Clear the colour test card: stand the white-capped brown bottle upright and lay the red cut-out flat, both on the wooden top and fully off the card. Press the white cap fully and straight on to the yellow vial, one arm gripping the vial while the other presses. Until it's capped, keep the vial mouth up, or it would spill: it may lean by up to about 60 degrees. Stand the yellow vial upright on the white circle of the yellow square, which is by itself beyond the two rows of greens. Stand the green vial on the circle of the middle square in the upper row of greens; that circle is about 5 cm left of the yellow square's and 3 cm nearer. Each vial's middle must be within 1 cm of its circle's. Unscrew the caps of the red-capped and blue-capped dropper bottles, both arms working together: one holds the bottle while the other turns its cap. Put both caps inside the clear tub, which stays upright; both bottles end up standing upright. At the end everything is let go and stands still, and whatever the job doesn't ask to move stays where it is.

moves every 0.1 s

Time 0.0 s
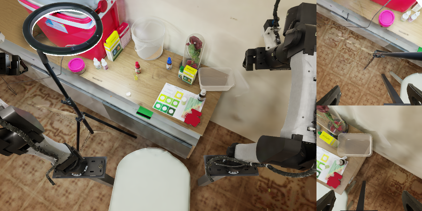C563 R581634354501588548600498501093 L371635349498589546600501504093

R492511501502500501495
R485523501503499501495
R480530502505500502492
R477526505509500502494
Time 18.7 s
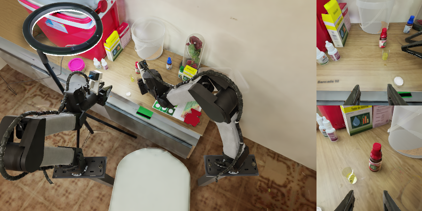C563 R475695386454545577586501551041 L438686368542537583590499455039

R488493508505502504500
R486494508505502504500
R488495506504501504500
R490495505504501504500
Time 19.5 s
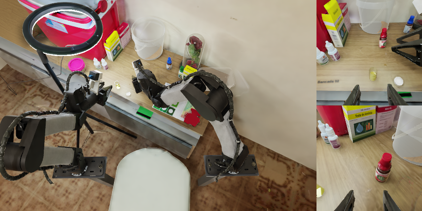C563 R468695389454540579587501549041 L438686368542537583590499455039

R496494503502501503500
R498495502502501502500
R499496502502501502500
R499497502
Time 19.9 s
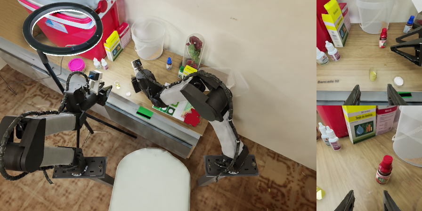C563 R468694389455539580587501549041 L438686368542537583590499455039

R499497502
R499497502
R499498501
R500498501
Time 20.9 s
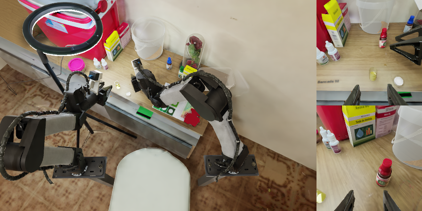C563 R468693389455537581588502548041 L438686368542537583590499455039

R486495478499508500500 L480490482
R479492468498511500500 L471486473
R477491466498514499500 L471491466
R480494472497519499500 L475502463494504500500
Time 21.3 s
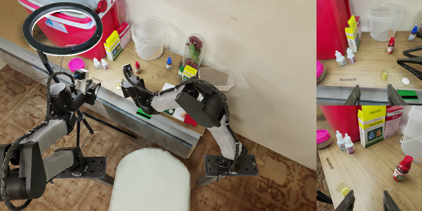C563 R457689379459535584590504543041 L427675364537530588592503460039

R484499478496524498500 L479509461491505499500
R486509485495527496500 L480510460490506498500
R488517489494529494500 L482507460491507498500
R492525500494531493500 L483501462492508497500
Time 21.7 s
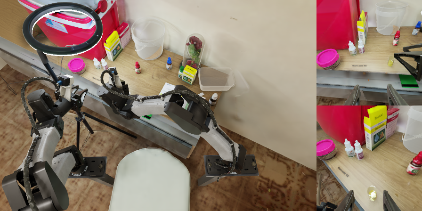C563 R444686374476535590597509522041 L414674355535534588593502463039

R497530509494532492500 L485495463494509497500
R510527510495524491500 L489494465496509496500
R522524505496516489500 L495496468497509496500
R528517499497509488500 L501498472497510495500
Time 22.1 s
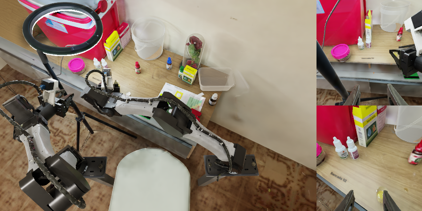C563 R441692377494539592600509502041 L404670347534536587593503462039

R520507500499506491500 L507500479498509495500
R514504500500504493500 L508499482498508495500
R512503501500503494500 L508499484499507495500
R509502501500502496500 L504494485500505496500
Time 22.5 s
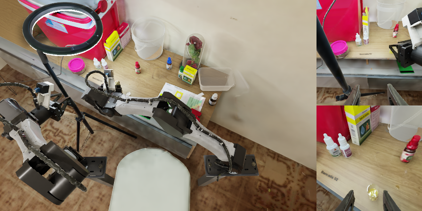C563 R444693376499540592600505499041 L402670344538538585591501459039

R506501501500501497500 L504494487501504496500
R504501501 L507495487501504495500
R502500500 L507495488501504495500
L505495489500503494500
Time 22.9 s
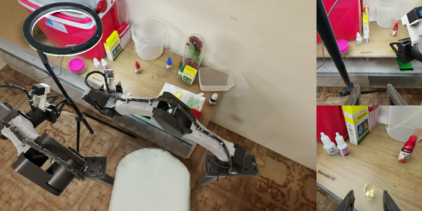C563 R445694376501540592600503498041 L399669341539538584591502458039

L505494490501503494500
L508494492501503494500
L510495493501502494500
L511495495501502494500
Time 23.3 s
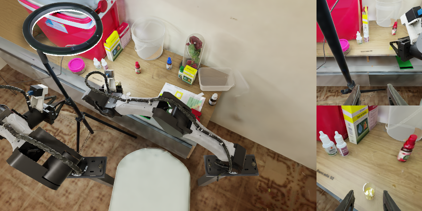C563 R445694376501540592600502498041 L399669340540538583590503456039

L510495496501501494500
R499498500 L509494496501501494500
R499498500 L508494497501501494500
R499498501 L507495497501500494500
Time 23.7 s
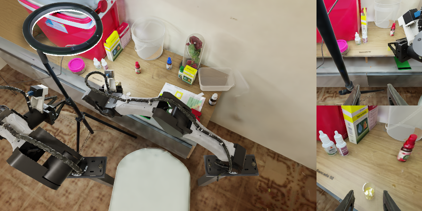C563 R445694376501540592600502498041 L400668340541537583590501455039

R499498501 L506496498501500496500
R499497500 L504498498
R499498500 L503500499
R499498500 L501502499
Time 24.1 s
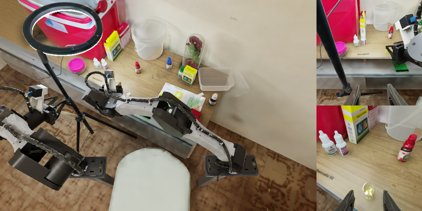C563 R445694376501540592600502498041 L401667339542535584589499455039

R499498500 L500502500
R499497500 L500502500
R499497500 L500502500
R499497500 L500502500
R499498500 L500502500
R499498500 L500502500
R500498500 L500502500
R499498500
R500498500
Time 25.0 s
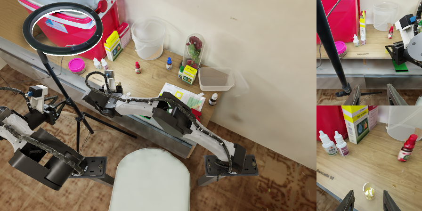C563 R445694376501540592600502498041 L401667339542535584590499456039

R500498500
R500508503499501499500
R500517504
R499523505499501498500
R499524504499501497500
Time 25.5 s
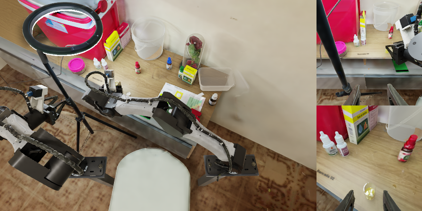C563 R444694376501540592600503498041 L401667339542535584590499456039

R499529505499501497500
R500532505498501496500
R501533505498501496500
R501532506498501496500
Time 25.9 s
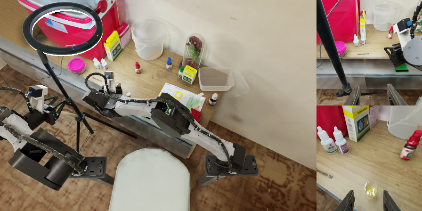C563 R444698377501540592600502498041 L401667339542535584590499456039

R502531505498501496500
R502529505498501496500
R502530505498501496500
R502529504498501497500
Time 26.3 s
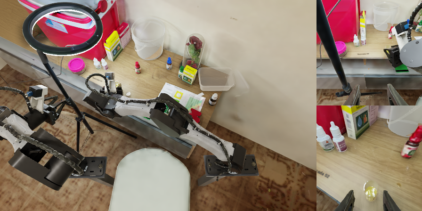C563 R444700378502540591600501497041 L401667339542535584590499456039

R502527503498501497500
R502524503498501497500
R502522503499500497500
R502522502499500497500
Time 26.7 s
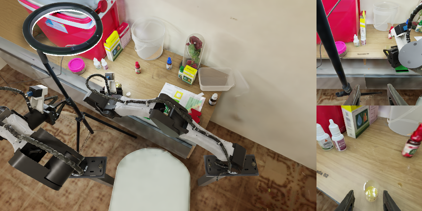C563 R444701378502540592600501497041 L401667339542535584590499456039

R502522502499501497500
R503522502498501496500
R502516501499500497500
R502505500
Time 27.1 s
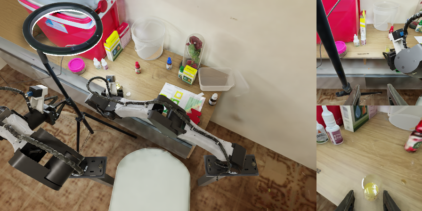C563 R444706378504541591600498497041 L401667339542535584590499456039

hold
hold
hold
hold
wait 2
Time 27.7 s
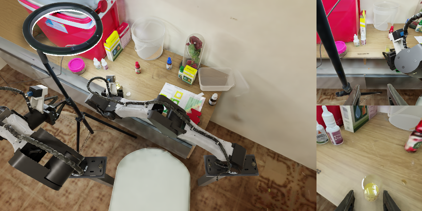C563 R444707378504540591600499497041 L401667339542535584590499456039

hold
hold
R502500499
hold
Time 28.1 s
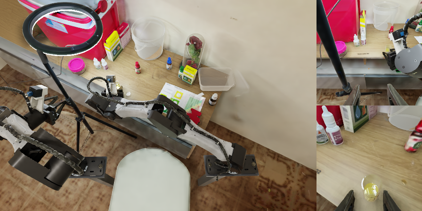C563 R444707378503540591600499497041 L401667339542535584590499456039

hold
hold
hold
R500500499499500500466
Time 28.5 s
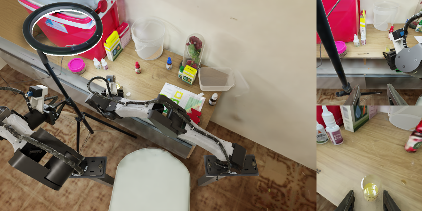C563 R444707378503541591600499497034 L401667339542535584590499456039

R500500499499500500466
R500500500500501500483
R500500500500501500489
R499499500500501501489
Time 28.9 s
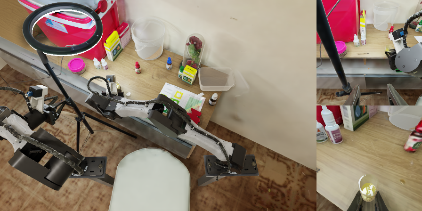C563 R445706378504542591600497497020 L401667339542535584590499456039

R499500501500501501489
R500485500501500504490
R502471499502499506490
R504456499503499509490
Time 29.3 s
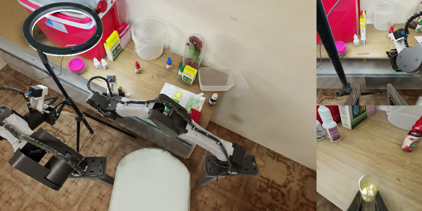C563 R447706377504544590600494498020 L401667339542535584590499456039

R500456500503499510490
R501445500504497514490
R506440498504495516490
R512437495504493517490
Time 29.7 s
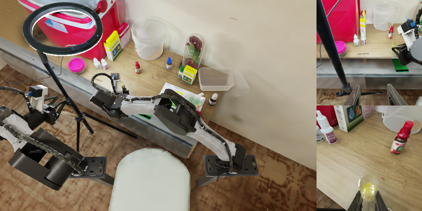C563 R453699375501547589600496501020 L401667339542535584590499456039

R502441499505494518490
R501440499505493519490
R504443496504492518490
R513445492503491517490
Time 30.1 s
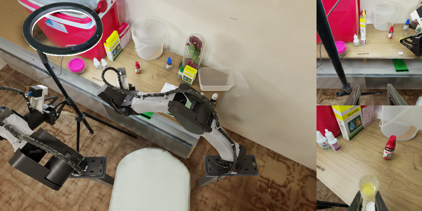C563 R459689372491548587600504508019 L401667339542535584590499456039

R506449497504493516490
R505446497505492518490 L507497508
R508447495504491518490 L514493517
R512453492503491516490 L515491520
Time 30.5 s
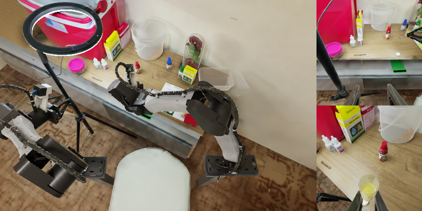C563 R465681369482549585598512515019 L406667341544536582588499453039

R514447492504490518490 L513491525
R514444492504489520490 L512495528499495498500
R510453493504490517490 L508497525499495499500
R510452494504490517490 L509498526501493500500
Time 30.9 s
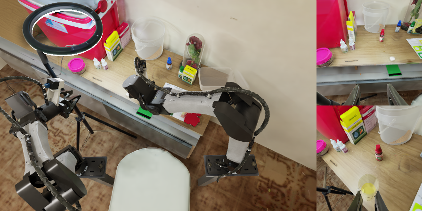C563 R473672366470548582595521522019 L414667346547537580587496451039

R511452492504489518490 L510500529502492501500
R519454488503487518490 L519506530503494501500
R522449487503487519490 L519505532504493502500
R521448487504486520490 L516506532505491502500
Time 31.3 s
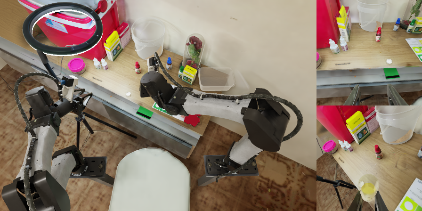C563 R483665361458548577590531530019 L425673351549540578586495449039

R520450486504485520490 L516506533506491502500
R522456484503484519490 L516509532507490502500
R522459483503483518490 L516508531508490502500
R523461481503482518490 L516506530510491501500
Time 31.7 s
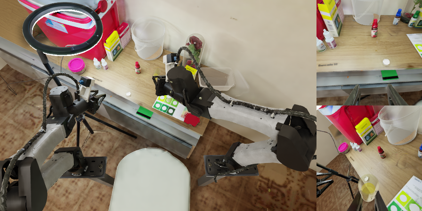C563 R494657357443542571581544538019 L435684355548545576586493450039

R525465480503482517490 L516503531512491501500
R526469478503481516490 L517502531513492501500
R526472477503480516490 L520502530513492500500
R526475475503479516490 L520500530514492499500
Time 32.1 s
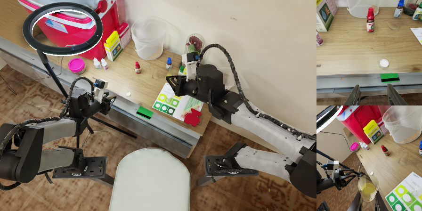C563 R507652353431536563569556545019 L444695359545548575587495451039

R526478474503479516490 L521500530514492498500
R523481473503478515490 L519498529515493498500
R518483474504479513490 L517494527515493497500
R513484475505480512490 L514487526515494496500
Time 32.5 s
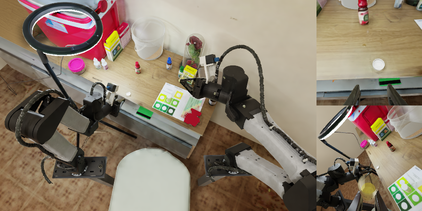C563 R518650348420528553556566550019 L451704361544549576587497451039

R504485479506483509490 L509478525515494496500
R499485484506485507490 L508478524514495496500
R497484488507486506490 L508483520512496496500
R498485493507488506490 L509490517509496497500
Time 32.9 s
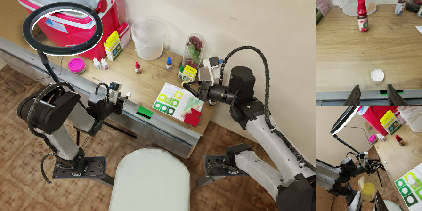C563 R520650344413525543546571553019 L454704365543544579588499453039

R499485495507490505490 L508491515508497497500
R498484495508491505490 L507489515509497497500
R499483496509492505490 L506489515508497497500
R499483497509492504490 L507491514508497497500
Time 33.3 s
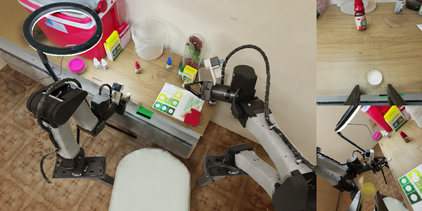C563 R520650343410523537541574553019 L456706366542544579588499453039

R499483498509493504490 L507490514508497497500
R498483499509494503490 L505489512507497497500
R498481499510495503490 L503488511507497497500
R498481500511496503490 L502488510506497497500
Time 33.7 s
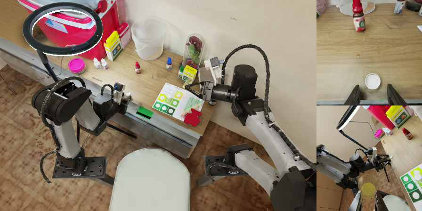C563 R521651343408522533538576553019 L457707366542543580589499454039

R498480501511497503490 L502488510506498497500
R497480501512498502490 L501488510506498498500
R498481502511498502490 L501488509506498498500
R498483502510499502490 L501490508505498498500
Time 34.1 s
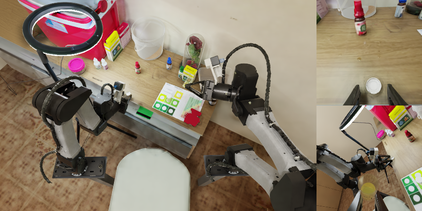C563 R521649343408520533536574557019 L457705368542540582589499455039

R499487501508499502490 L501493505504498498500
R499493501505500501490 L501496503
R499497500 L500498501
hold
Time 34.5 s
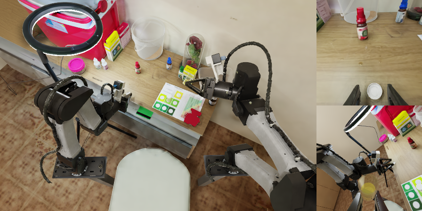C563 R520646343407516533535571562019 L458704369541537583590499456039

hold
R501503501
R501503501
R501503501
R500503501
R500503500
R501503501
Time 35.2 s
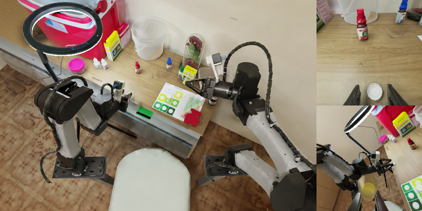C563 R520645343407516534535570562019 L458704369541537583590499456039

R501503500
R500503500
R500503499 L500504500499501501500
R500503500 L501507500498501501500
R500503500 L502510500497501502500
R500502499 L503511501497501502500
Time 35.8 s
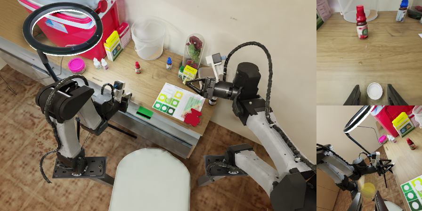C563 R520645343408516534535570562019 L458705369541538583590499456039

R500502499 L502510501497500502500
R500502499 L501509500497500502500
R500502499 L501507499
L501505498
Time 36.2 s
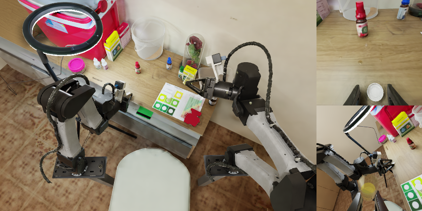C563 R520646343408517534536571561019 L458706370541539583590499456039

L501505498
L501505498
L501504499
L501504499
L500503499
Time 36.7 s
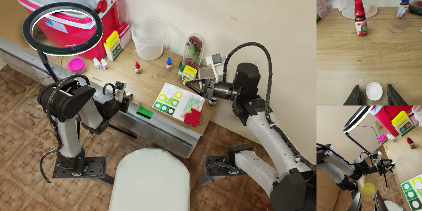C563 R520646343408517534536571561019 L458707369541540582590499456039

L500502499
L500502499
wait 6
L500501499500501500495
L500501500500500500495
L500501499500500500492
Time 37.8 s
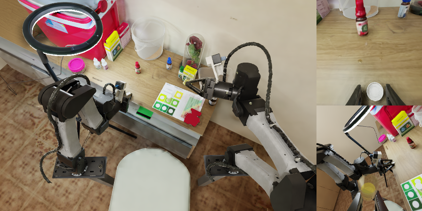C563 R520646343408517534536571561019 L458707370540540583590500457034

L500501499499501500492
L500501499499501500492
L500501499499501500492
L500501499499501500492
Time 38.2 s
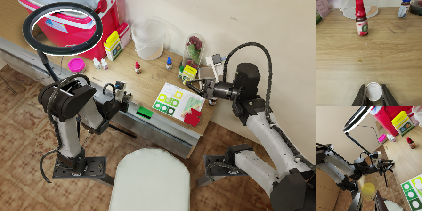C563 R520646343408517534536571561019 L458707370540540583590500456023

L500501499499501500492
L500501499499501500492
L501501498499501500495
L501501499499501500495
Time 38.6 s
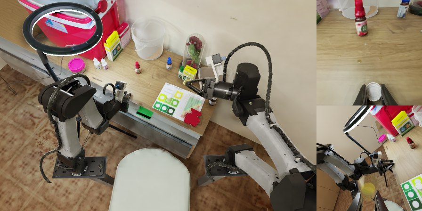C563 R520646343408517534536571561019 L458707370540540582590500456022

L503481499506503499506
L506461499512505498500
L511453499517510501500
L515447503522513503500
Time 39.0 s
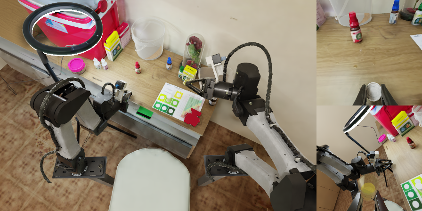C563 R520646343408517534536571561019 L461701368547535581586502449022

L519454504523516506500
L520459504523517508500
L521457505525517508500
L521452507528517507500
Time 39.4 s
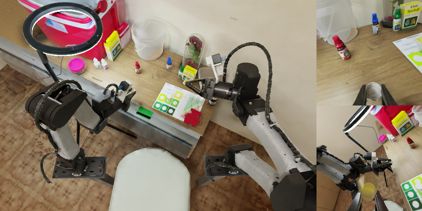C563 R520646343408517534536571561019 L467695367559529575574516435022

L521450506529517507500
L521449505530516507500
L521447504531516506500
L521448503532515506500
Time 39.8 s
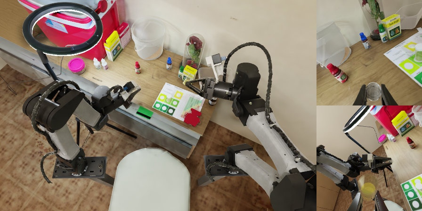C563 R520646343408517534536571561019 L473688366571520567559534427022

L521450502532515506500
L521449501533515505500
L522448500533514505500
L522447499534514504500
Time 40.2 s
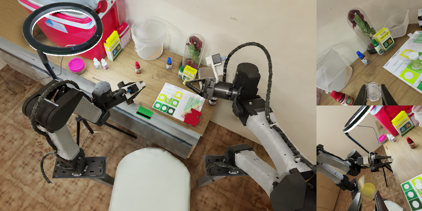C563 R520646343408517534536571561019 L480680366581512558544554428022

L522448497534513504500
L522450496534513503500
L522451495534513503500
L522450495535513502500
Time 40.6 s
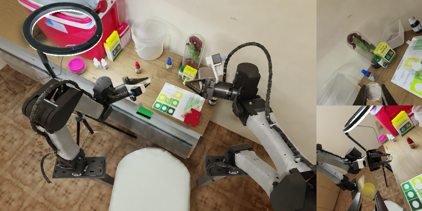C563 R520646343408517534536571561019 L486672365588504547530572437022

L521452495535512502500
L521454493534512502500
L521457493534511502500
L520460493533511501500
